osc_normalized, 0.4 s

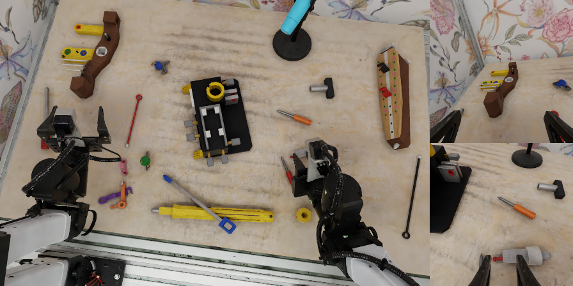R 333 -186 60, 80 27 -54, 34 -94 3, 28. L 355 344 134, 98 20 -8, 19 -96 -19, 92. Camera 159 1 764, 25 4 -97, 13 -99 -1

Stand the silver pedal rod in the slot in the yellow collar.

[-0.152, 0.314, -0.017, 0.019, 0.198, 0.224, 0.59, 0.000, 0.000, 0.000, 0.000, 0.000, 0.000, -1.00]
